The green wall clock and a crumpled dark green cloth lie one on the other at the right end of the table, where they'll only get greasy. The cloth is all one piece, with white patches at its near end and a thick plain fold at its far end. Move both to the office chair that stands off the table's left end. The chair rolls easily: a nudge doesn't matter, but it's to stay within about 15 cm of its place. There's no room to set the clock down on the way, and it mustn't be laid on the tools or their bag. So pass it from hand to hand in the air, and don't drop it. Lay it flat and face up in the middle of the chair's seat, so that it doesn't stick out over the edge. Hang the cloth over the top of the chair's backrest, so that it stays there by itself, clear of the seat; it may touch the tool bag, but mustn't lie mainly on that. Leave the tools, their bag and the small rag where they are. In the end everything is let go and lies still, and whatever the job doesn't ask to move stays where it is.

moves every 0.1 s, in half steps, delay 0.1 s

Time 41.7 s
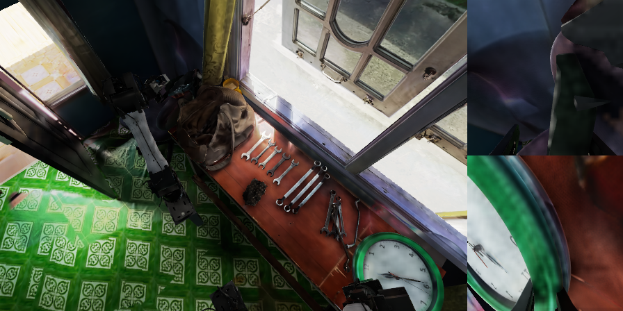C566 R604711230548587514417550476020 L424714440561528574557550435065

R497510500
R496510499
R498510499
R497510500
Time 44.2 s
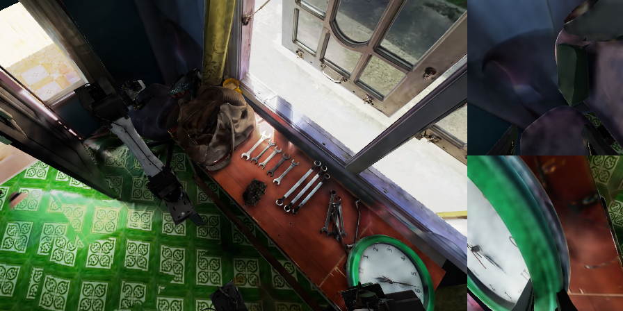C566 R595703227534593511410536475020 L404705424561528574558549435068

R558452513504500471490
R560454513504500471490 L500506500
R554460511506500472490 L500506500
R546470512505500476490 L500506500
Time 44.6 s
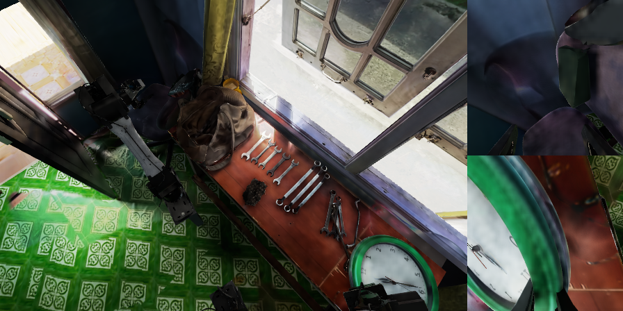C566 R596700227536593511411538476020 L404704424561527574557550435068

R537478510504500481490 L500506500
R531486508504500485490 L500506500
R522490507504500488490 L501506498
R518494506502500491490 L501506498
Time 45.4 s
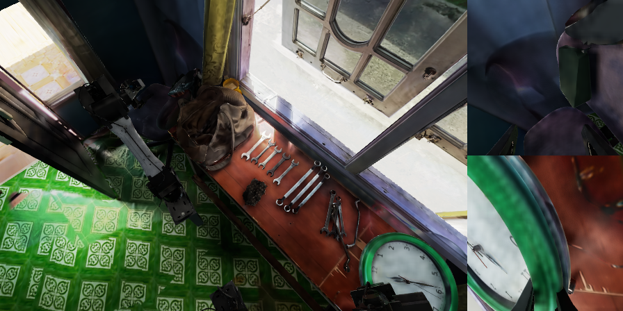C566 R602696228545588513415547477020 L404704424561527575557551435068

R497504500 L501506498
R497504500 L501504498
R497504500 L500504500
R497504500
R497504500
R494494501 L495474494493496500492
R490482503 L490444487486490499492
R485464504 L488398473475482496500
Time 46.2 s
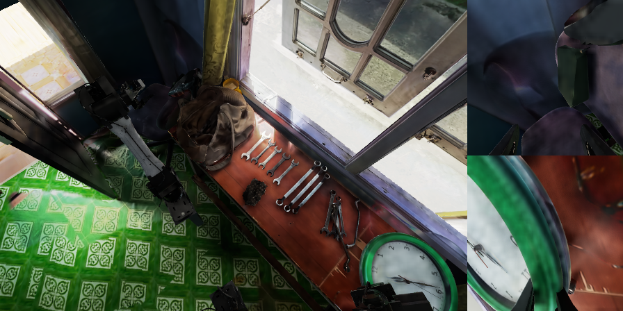C566 R602696228546588513415547477020 L404704424561527574558549435065

R480446503 L486354465467474498500
R473434510500496500490 L503344452461466496500
R468430516498490499490 L523362442452460491500
R456440529500482500490 L548394429444452485500
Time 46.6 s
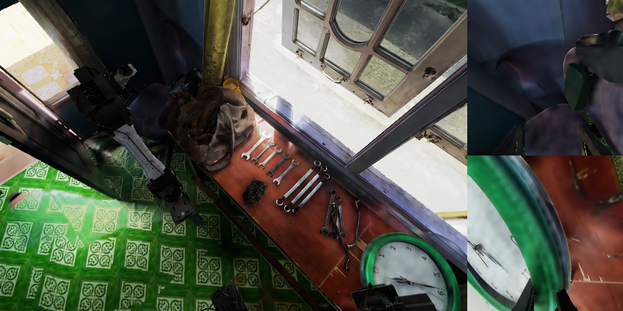C566 R600690228546588513415548477020 L403681419552536577566541437060

R442452537498474503490 L565414424439446482500
R427468548497464508490 L581428418438446483500
R415476556496456509490 L587434418438448486500
R409482564497452508490 L590454410440456493500
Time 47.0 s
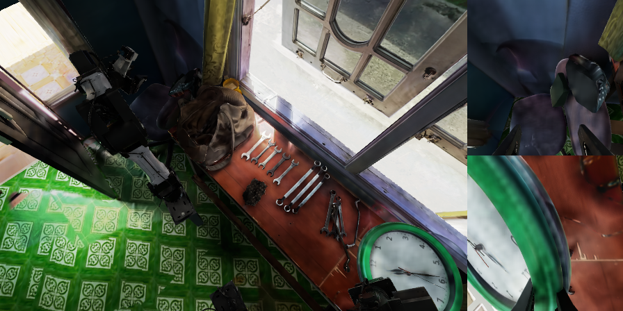C566 R595682234546587518419550469020 L414663408538552577580523445060

R405486566497448508490 L596476402441462496500
R402492564497448508490 L602492394443472500500
R398500559494448511490 L607500388445480504500
R395506556495448514490 L609500384448484506500
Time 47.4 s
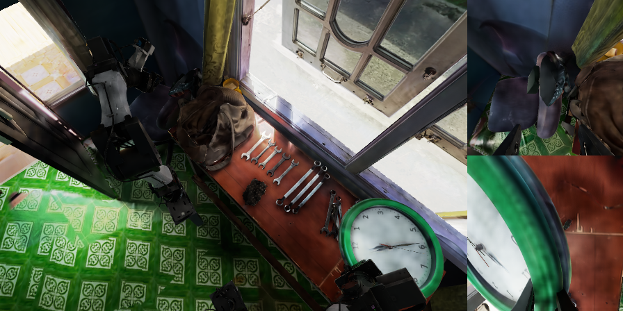C566 R584676245543586528430552451020 L432655395530568566587509451060

R395510556494448515490 L609500384448486509500
R395508556495448514490 L605496384451488508500
R395506556495448514490 L598490386454486511500
R395502556496448512490 L594490385454488508500
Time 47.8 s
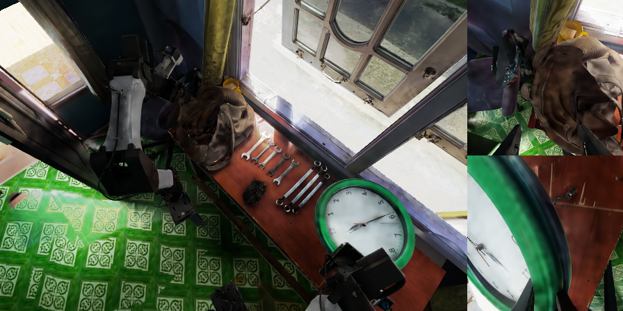C566 R572673254535587535443550435020 L454655378530583547586498449060

R397500558496448512490 L592492384454488505500
R400496557496448512490 L589498382450488500500
R401490558498448513490 L590502380448488499500
R404482558499450512490 L590504380448490496500
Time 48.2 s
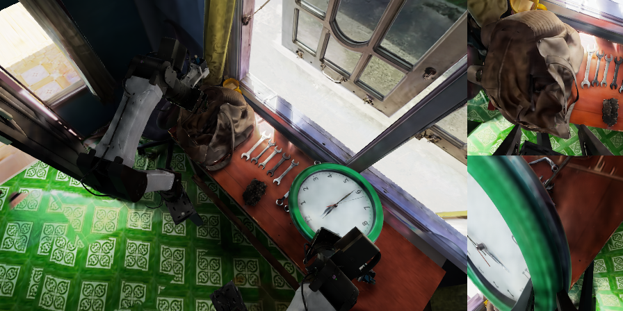C566 R559673264525588540460547422020 L474654360532591525584485447060

R407478560500450510490 L594506385446492495500
R411482558500452510490 L597504388447492490500
R413488552499454512490 L604500388447492488500
R423498542495460514490 L596496399452492487500
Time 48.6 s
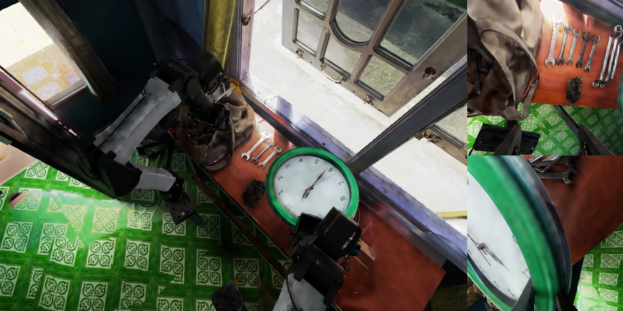C566 R549668272517588545477548415020 L489656344534594502582472450060

R432506534494464515490 L586494412458492489500
R446510522492472514490 L567492440470492490500
R454510515492478514490 L551492458479494492500
R464510508494484515490 L532492481488494493500
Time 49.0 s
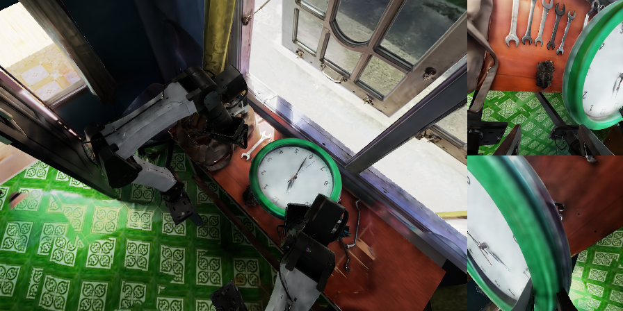C566 R541666279510588547491548413020 L503657327538590480580457459060

R471510506495486514490 L516492492495496496500
R473512502495490514490 L508494499
R474512501495490514490 L506496499
R474514501495490514490 L506496499
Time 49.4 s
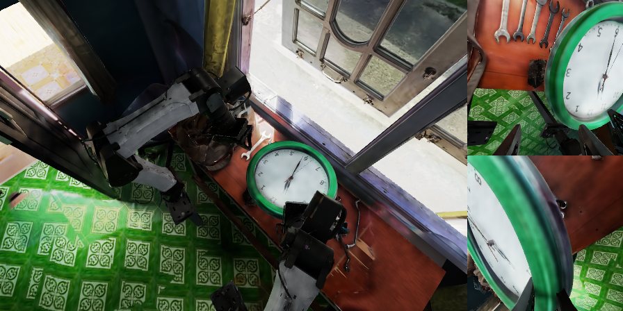C566 R540666280509587548493548413020 L505657326540588477581454464060

R474516498492490514490 L506496499
R473532480484494515487 L503496500
R473554462472498517490 L503496502
R472560457470498517491 L500494503
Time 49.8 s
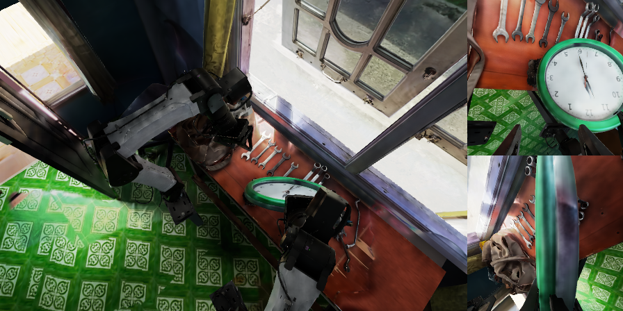C566 R541660286508582557497557418010 L506657325540588477581454464060

R472558457470498517491 L500496503
R474558458470498517491
R474556458470498517491
R474556458471498516491
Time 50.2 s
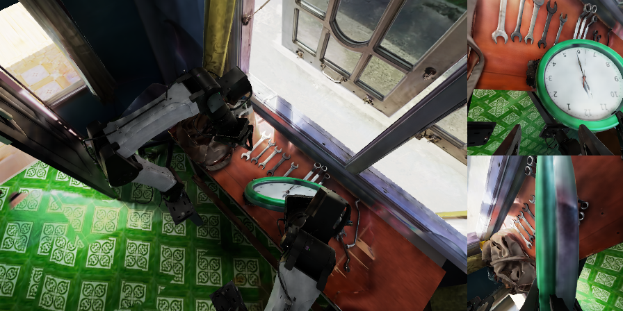C566 R541660286508582557498557418010 L506656326541588477580453463060

R472556457470498517491
R472556457470500517491
R474556458472500517491
R476542465476500515491 L507506498495506496500
R479530472480500513491 L515512494489510494500
R485510484487500508491 L527522488478516489500
R489492494495500504491 L534528481471522486500
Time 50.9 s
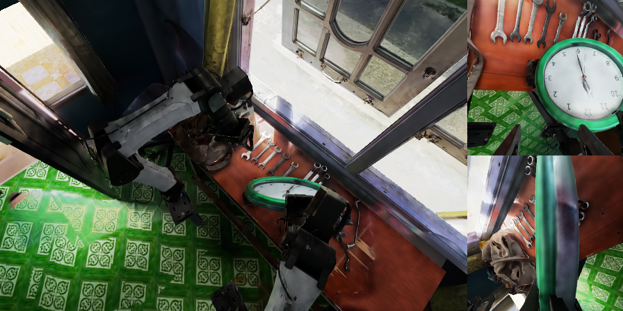C566 R541660286508582557498557418010 L507657326541588476580453463060

R491472498499500502491 L537532478466526482500
R492452501500500500491 L539532474464526478500
R492432501 L540528473462528477500
R491414498 L539526472462528477500
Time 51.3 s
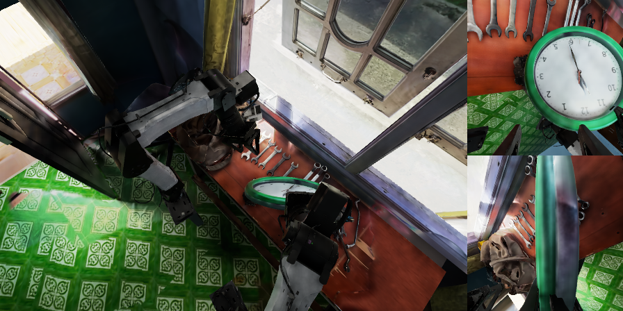C566 R541659287507584554498555416010 L513662323542581458573443462060

R501408486510498500491 L540524473462528474500
R513404480518494499491 L539522472462526474500
R526406472527488500491 L537522470461526476500
R538408469534482501491 L536520472461524476500
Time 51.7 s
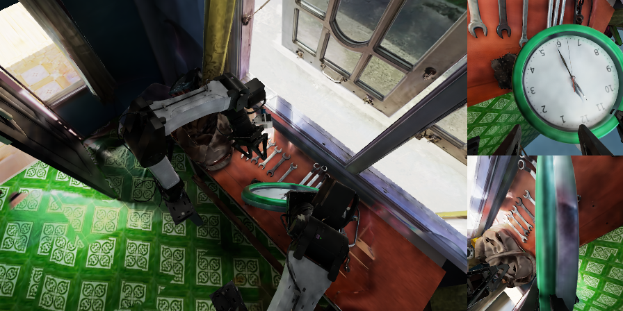C566 R540655283502587549496549413010 L519668321542569441563431464060

R540410470538476499491 L536518472459524474500
R533410472541470498491 L537512470459524474500
R521410478543466500491 L537506470460524473500
R510410483543464502491 L536504469459524474500
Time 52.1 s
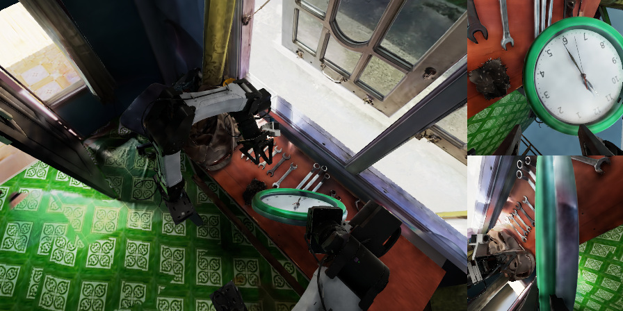C566 R550652275496585553497553415010 L525674319539555426553421469060

R500414490542466501491 L530500470461522476500
R492416494540470503491 L523496472463518480500
R483422500539474502491 L515488476469512484500
R478424503538480503491 L508482479474506488500
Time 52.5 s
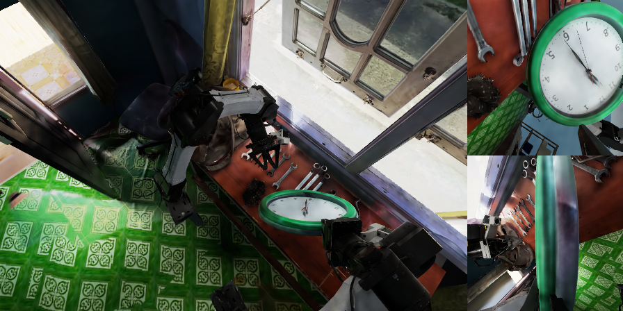C566 R556649270489582556504557418010 L531679316533541415542413475060

R472426511535484504491 L502478484479502494500
R469428514533488502491 L500480487482498497500
R470428517533490502491 L500482490484496501500
R471430518532492504491 L499486492486496502500
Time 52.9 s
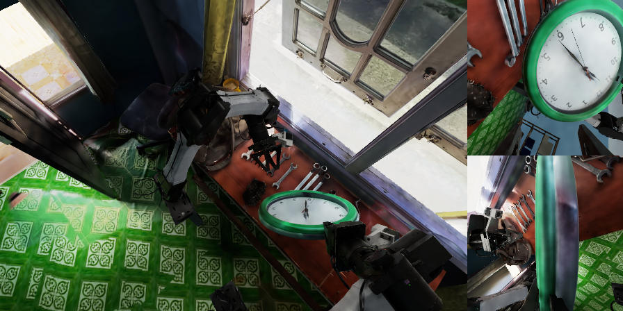C566 R556648269486581557508559419010 L531678315532536412536410477060

R472430517530494503491 L499486492485496504500
R474430518530494503491 L499488492485496504500
R476436519530496503491 L499490494488496503500
R475448516526494505491 L499492494490496503500
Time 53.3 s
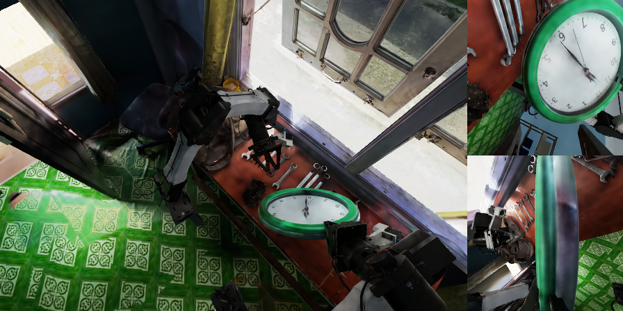C566 R556646269486579559509561421010 L532677315533533411536409480060

R475460514522494504491 L498494496494498505500
R480470513518496506491 L495496496496500505500
R486478512514496505491 L494498495496500505500
R490488510509498504491 L492500497496500505500
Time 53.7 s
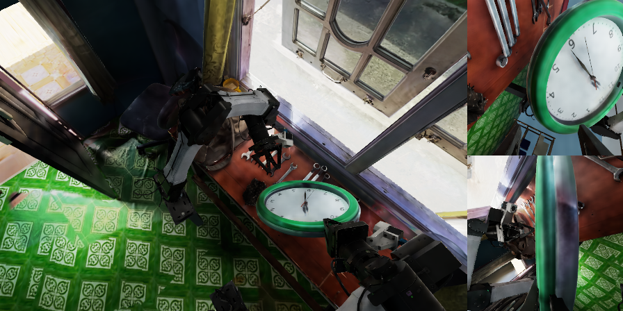C566 R554641270485574565510567426010 L532676315534531411536408482060

R497494508505498504491 L492500497498500506500
R499500504 L492500497498500506500
L495500496498500506500
L494498498
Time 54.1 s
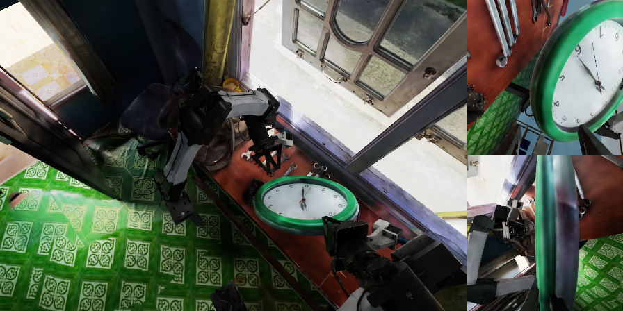C566 R552640271483572567510569428010 L532676314534530411536408482060

L496498499
L496498499
L497498498
L495498496
L497498498
L496498499
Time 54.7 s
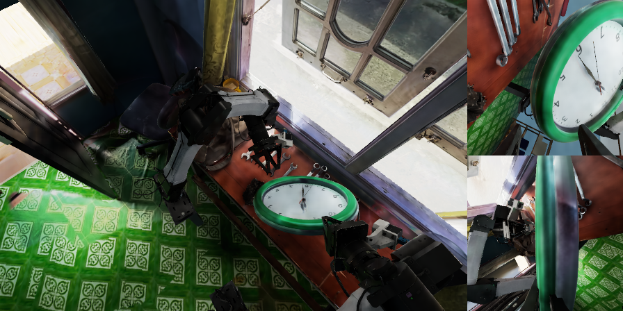C566 R552640271483572567509569428010 L532677314534530411537409483060

L496498499
L497496498
L497496498
L498502489499500502500
L498506479496500502500
L502512464494500501500
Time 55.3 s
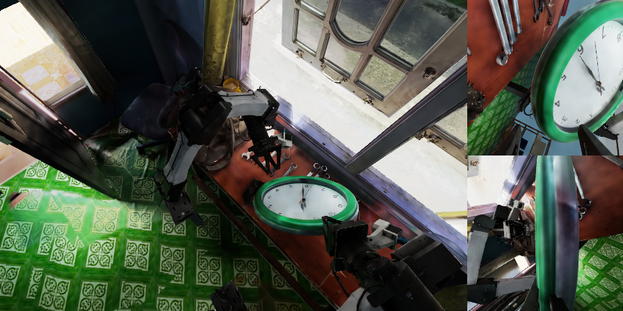C566 R552640271483572567509569428010 L531677313533530411539409484060

L510514457496498495500
L522512457500496487500
L538512463505494476500
L551514476510494467500
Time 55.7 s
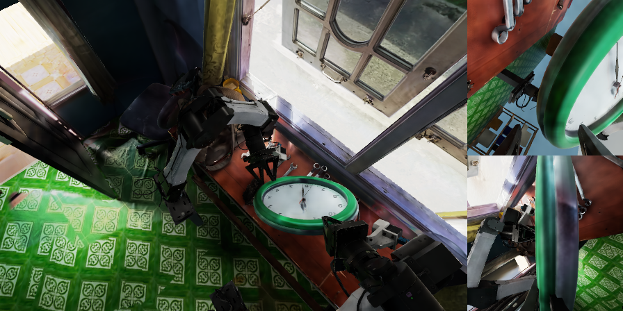C566 R553640271483572567509569428010 L527679304527526407551415491060

L555514484512492464500
L554510495513492462500
L550504503513494462500
L550498510513494462500
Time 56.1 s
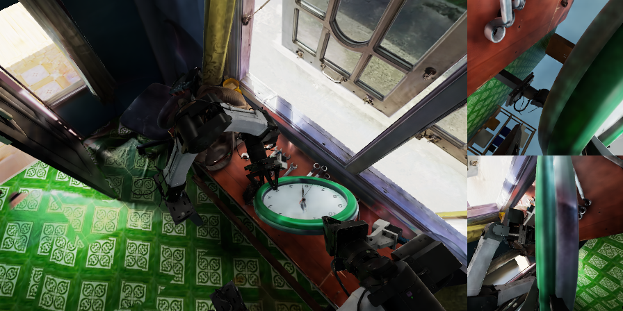C566 R553640271483572567509569428010 L529682298528527408553416491060

L544498511510496463500
L540498513512498464500
L539498512512498464500
L537498510512498464500
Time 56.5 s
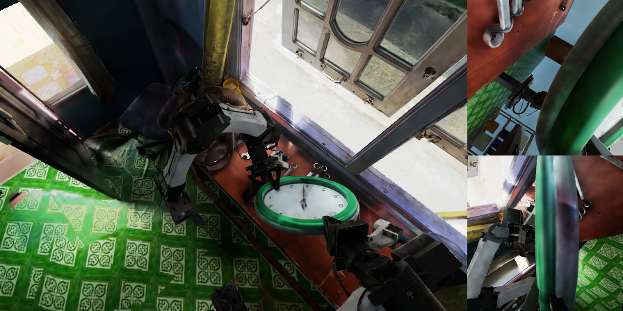C566 R553640271483572567510569428010 L530682298529527408553415492060

L537498510513498462500
L534498511512500464500
L530498513511500468500
L528500513510500473500
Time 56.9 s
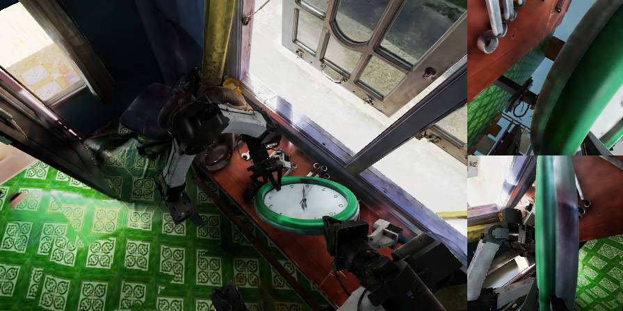C566 R553640271483572567510569428010 L531681298531527409549413491060

L523502512509500474500
L522502511508500479500
L517502510508500483500
L512502507506500489500
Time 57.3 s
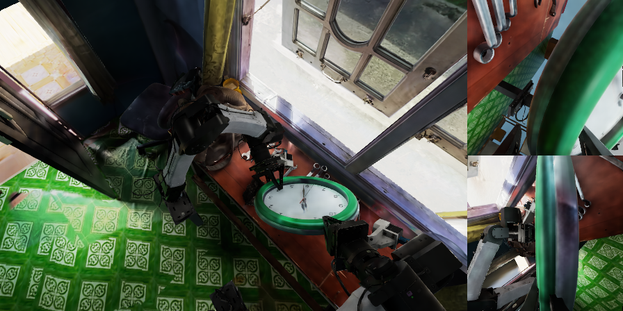C566 R553640271483572567510569428010 L533682299533526409542410490060

L506502505503500492500
hold
hold
hold
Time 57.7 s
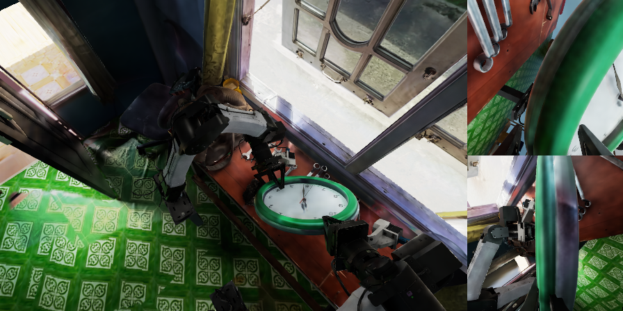C566 R553640271483572567510569428010 L535682300534526410538408487060

hold
L498500499500500503460
L498500499500500503460
L498502499500500503460
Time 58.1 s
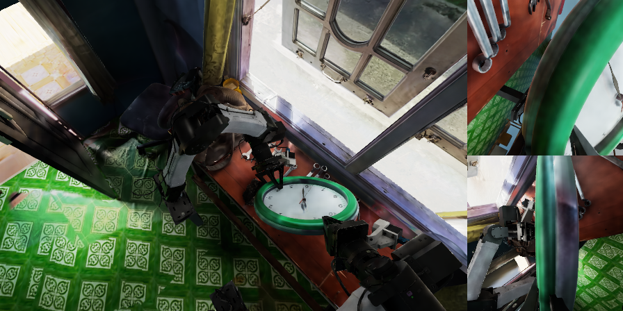C566 R553640271483572567509569428010 L535681300534526410537408488042

L496508499504502505467
L495510496504502505467
L495510496504502505467
L495508496505502504490
L495508496505502504490
L495508496505502504490
L497508498
L497506498
L497506498
L497506498
L497506498
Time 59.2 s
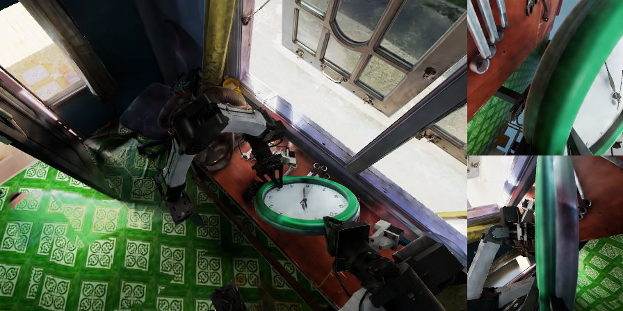C566 R553640271483572568509569429010 L535681300536524410537408490034

R505512494502504501514 L503476510501500498490
R511524488502510504513 L509444522502498494490
R516536485504514508511 L515414534501496488490
R521544478502516511500 L523386542497492480490
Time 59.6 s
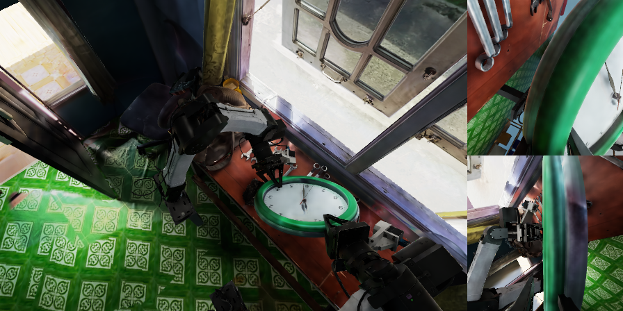C566 R554640271484570569507571430022 L535680301534529411539409485033

R520546480500514513500 L523378540490490477490
R517550480496512515500 L521378528484490475471
R518540463490510513500 L518392513476490475471
R519530444484508511500 L518402506470488473471
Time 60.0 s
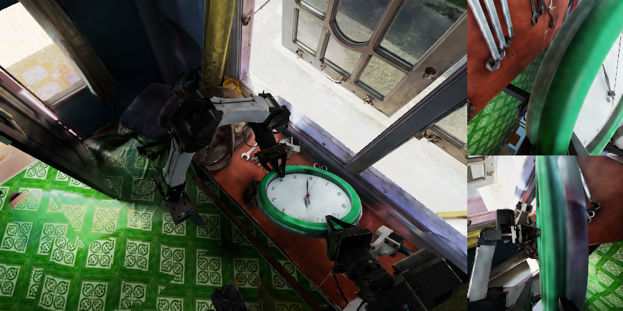C566 R554640271484563576502577436022 L536674308533538414540412476030

R532524431480516503500 L519410502469488472490
R538520426476524495500 L522412504470488470490
R542522427474530491500 L524412505471486468490
R542520427474534488500 L526412505470486467490
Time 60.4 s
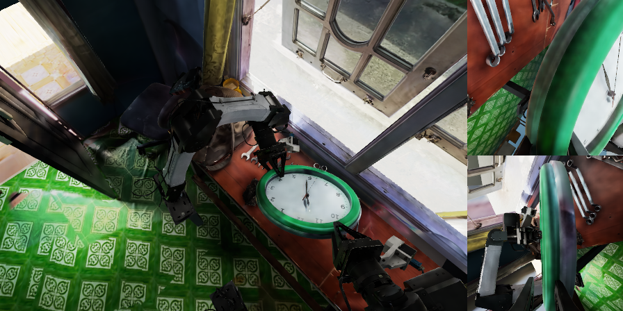C566 R557637266489560579500580440022 L535673308531539413541412475030

R542526431474534488500 L527414500468486469490
R545536436470534493500 L527416500467486470490
R541552446468528499500 L526420499466486475490
R538564453468524506500 L525426496465486476490
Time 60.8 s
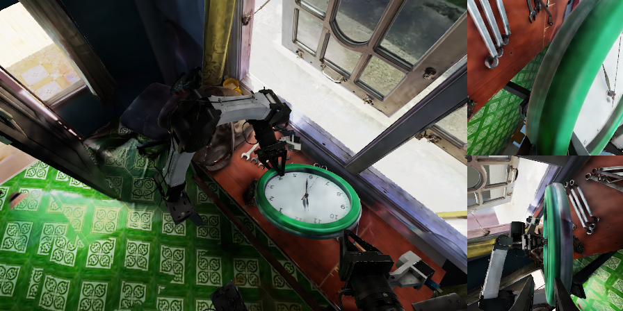C566 R559630262502558582503582442022 L536671308532540414537411473030

R535568456468520509500 L526432492466486479490
R532568457467520510500 L524438491464486481490
R530568457467520510500 L524446491468486483490
R530568457467520510500 L523454492470488487490
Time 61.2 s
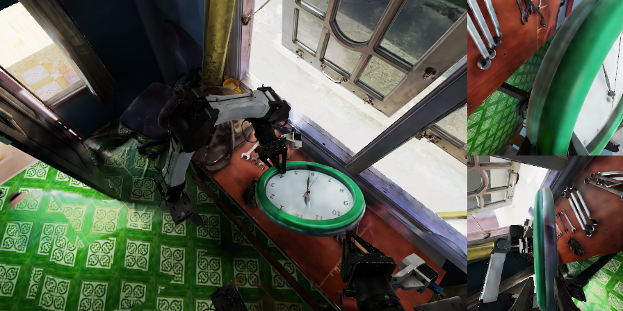C566 R560630261504558581503581442022 L536667308534536413534409476030

R526566462469518512500 L519462494474490488490
R521558468473514510500 L518470496477492490490
R514544475476510505500 L515476496480494493490
R510526480483506500500 L512482497484494495490
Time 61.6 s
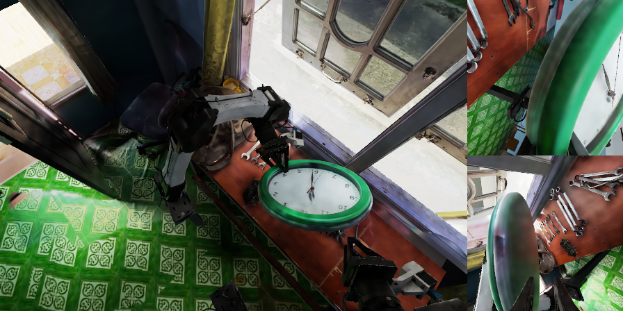C566 R563636258505564577496577436022 L538664308538529412531407482030

R506514485487504498500 L508488499488496496490
R504508491492502497500 L507492498490496497490
R504502495 L506494499492498497490
L506494499492498497490
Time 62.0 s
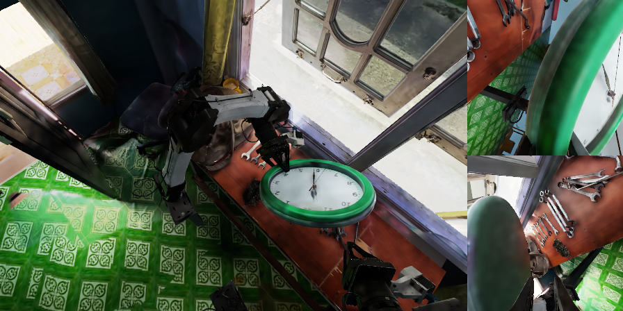C566 R564639256507569572493572431022 L538663308539526412531406486030

L507492500494498495490
R500496503 L507492500494498495490
R500496503 L507492500494498495490
R500496503 L507492500494498495490
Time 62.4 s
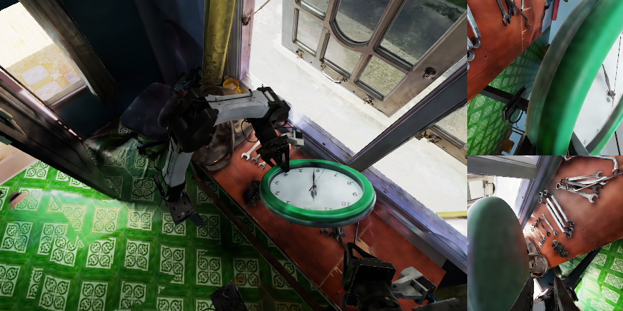C566 R564639256507570572494572431022 L538663308539526412531406486030

R500496503 L507492500494498495490
R500496503 L507492500494498495490
R500496503 L507492500494498495490
R500496503 L507492500494498495490
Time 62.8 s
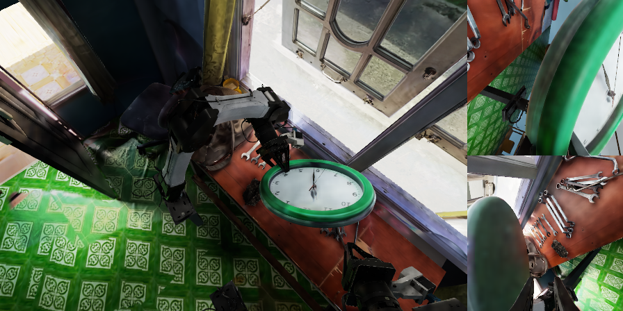C566 R564639256507570572494572431022 L538663308539526412531406486030

R500496503 L506490499494498495490
R500496503 L506488499494498495490
L506486499494498495490
L506486499494498495490
